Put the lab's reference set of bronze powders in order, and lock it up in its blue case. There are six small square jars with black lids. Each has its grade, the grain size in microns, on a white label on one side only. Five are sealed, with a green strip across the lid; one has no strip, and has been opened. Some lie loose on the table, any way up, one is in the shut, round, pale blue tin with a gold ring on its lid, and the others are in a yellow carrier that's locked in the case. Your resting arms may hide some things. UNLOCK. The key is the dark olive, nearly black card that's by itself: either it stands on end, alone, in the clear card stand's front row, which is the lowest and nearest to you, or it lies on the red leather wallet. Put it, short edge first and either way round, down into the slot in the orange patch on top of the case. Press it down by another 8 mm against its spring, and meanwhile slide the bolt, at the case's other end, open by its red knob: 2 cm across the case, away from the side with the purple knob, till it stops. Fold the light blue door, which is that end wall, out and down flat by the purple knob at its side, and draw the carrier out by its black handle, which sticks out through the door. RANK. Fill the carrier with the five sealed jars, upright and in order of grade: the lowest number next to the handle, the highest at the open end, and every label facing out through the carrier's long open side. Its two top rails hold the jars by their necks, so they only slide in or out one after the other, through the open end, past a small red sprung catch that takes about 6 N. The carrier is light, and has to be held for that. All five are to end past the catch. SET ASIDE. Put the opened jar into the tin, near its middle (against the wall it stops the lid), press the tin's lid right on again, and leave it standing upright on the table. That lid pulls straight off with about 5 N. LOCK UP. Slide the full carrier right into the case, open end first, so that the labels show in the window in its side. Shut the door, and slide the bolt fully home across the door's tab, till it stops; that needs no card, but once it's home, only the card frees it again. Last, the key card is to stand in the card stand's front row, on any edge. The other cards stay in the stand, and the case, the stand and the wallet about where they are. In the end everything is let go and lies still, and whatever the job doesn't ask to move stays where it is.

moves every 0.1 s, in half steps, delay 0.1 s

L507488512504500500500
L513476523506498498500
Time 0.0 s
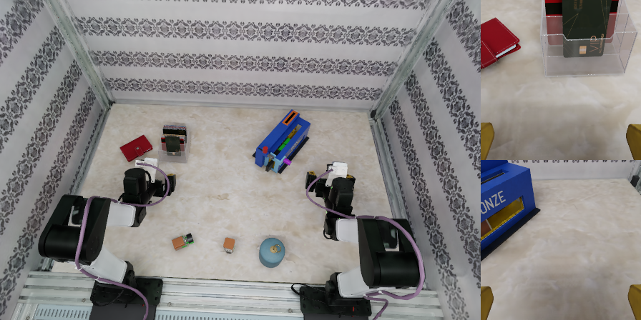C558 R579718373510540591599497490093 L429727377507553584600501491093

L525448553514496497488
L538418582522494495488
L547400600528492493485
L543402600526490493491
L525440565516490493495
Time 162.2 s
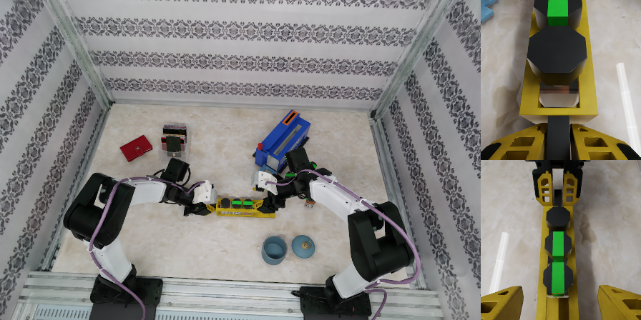C558 R513714348423563502503499600050 L481732348576565498497500400012

R484544497 L496504498
R484536499 L496504498
R492530498 L496504498
R494530496 L496504498
R494530494498504496500 L496504498
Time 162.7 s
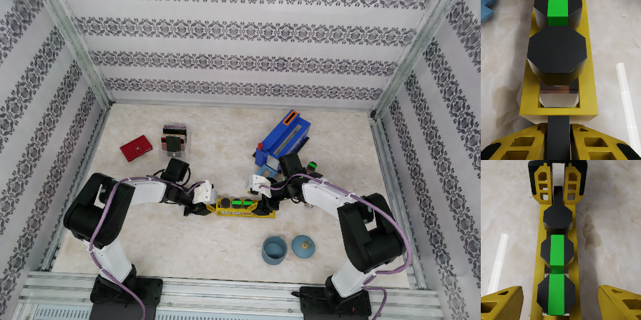C558 R509719349422562502502499600050 L481732348576565498497500400012

R492532492498504494500 L496504498
R491534490496504494500 L496504498
R496532492496504494500 L496504498
R500528492496504494500 L496504498
R504526492496504494500 L496504498
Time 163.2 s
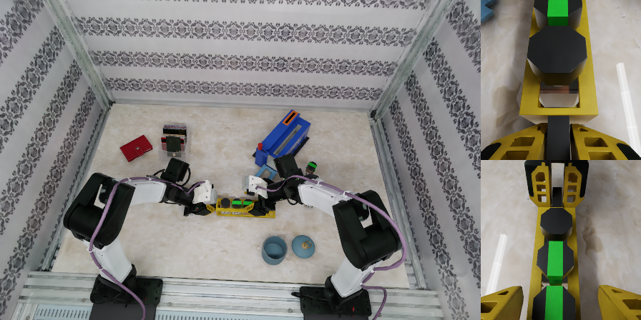C558 R507721349422562502501499600050 L481732348576565498497500400012

R506522492498504494500 L496504498
R506520492498504494500 L496504498
R505520490498504494500 L496504498
R505520490496504494500 L496504498
R506518492496504496500 L496504498
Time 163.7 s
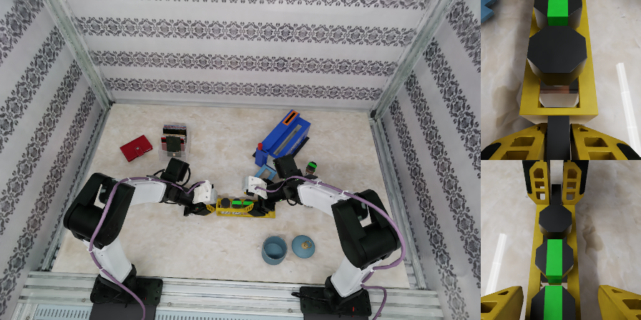C558 R507723349422563502502499600050 L481732348576565498497500400012

R504510496 L496504498
R502504498 L496504498
L496504498
L496504498
L496504498
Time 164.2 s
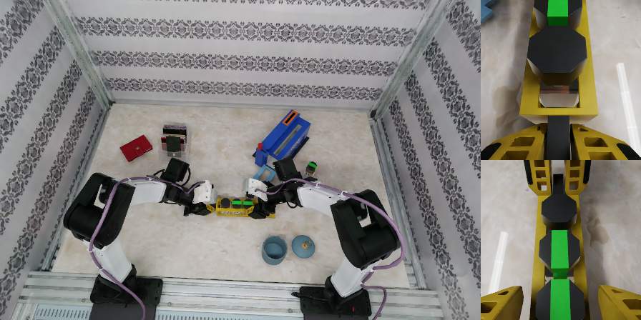C558 R508725348423564503504500600050 L481732348576565498497500400012

R498498500502498500460 L496504498
R498498500502498500460 L496504498
R500498500502498500469 L496504498
R500498500500500500472 L496504498
R500498500500500500472 L496504498
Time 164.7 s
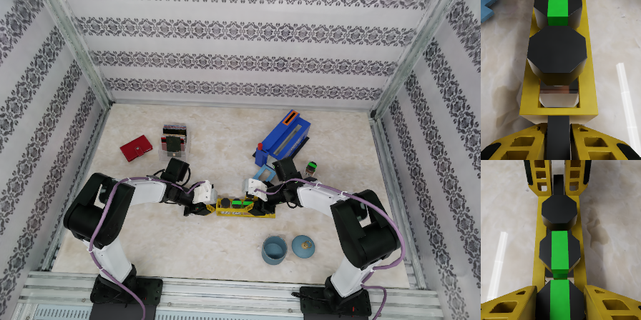C558 R508725348423564503504500600029 L481732348576565498497500400012

R500498500500500500472 L496504498
R504504500500500496490 L496504498
R510510499501500490490 L496504498
R524510499499500490490 L496504498
R536510500499500490490 L496504498
R546510500499500490490 L496504498
R542510498499502490490 L496504498
R544510500499502488490 L496504498
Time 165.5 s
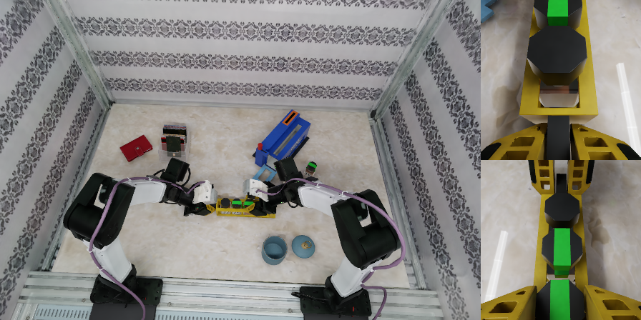C558 R509725348423563502501499600030 L481732348576565498497500400012

R544510498499504488490 L496504498
R546512500499504488490 L496504498
R546512500499504488490 L496504498
R546512498499504488490 L496504498
R546512498499504488490 L496504498
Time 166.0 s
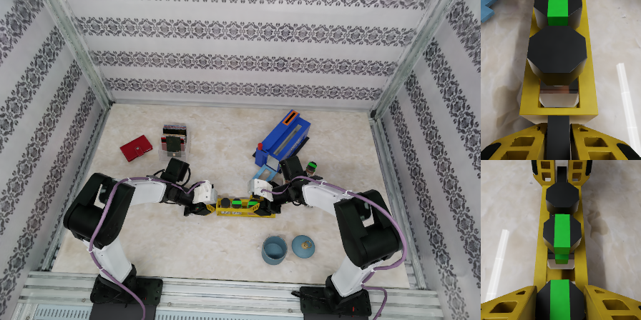C558 R512725348423563501501499600030 L481732349576565498497500400012

R542510498499504488490 L496504498
R536512498499504488490 L496504498
R530512498499504488490 L496504498
R530512498499506488490 L496504498
R528512499499506488490 L496504498
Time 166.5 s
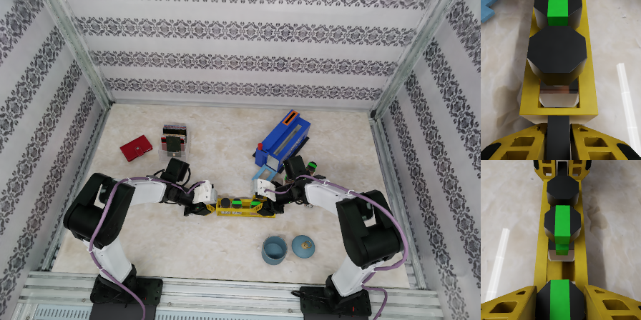C558 R514725348423563501500499600030 L481732349576565498497500400012

R528512499499506488490 L498504498
R524510497499504490490
R518510497499504490490
R512510497500502492490
R508510498498502494490
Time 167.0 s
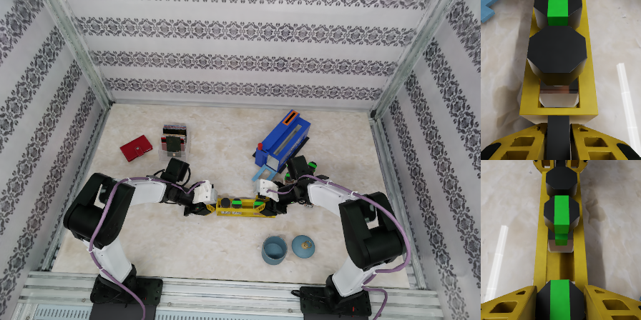C558 R517725348424565502502499600030 L481732349576565498497500400012

R506510498
R506510498
R520510499498502494490
R536512498498502492490
R550514497498502492490
R554516497498500492490
